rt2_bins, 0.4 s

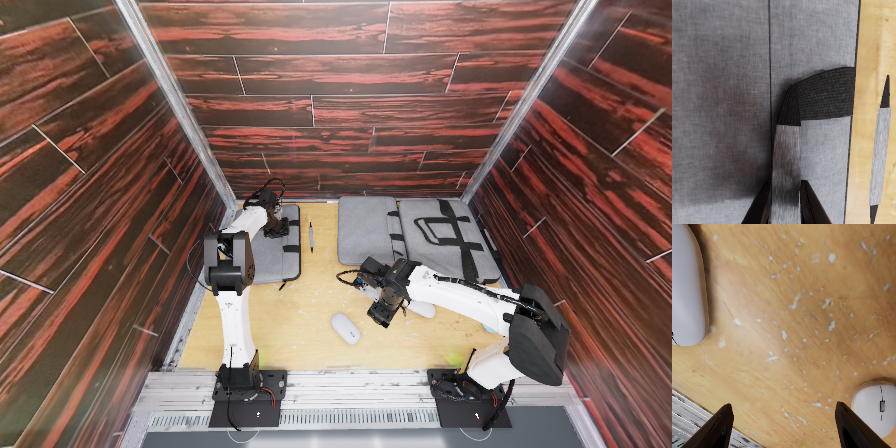R 179 -88 82, -1 0 -100, 79 -61 -1, 75. L 515 280 44, 31 -16 -94, 10 -97 20, 18. Camera -46 59 801, 63 0 -78, -1 -100 -1

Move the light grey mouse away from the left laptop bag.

0 117 171 128 128 128 114 50 128 128 128 128 128 128 255
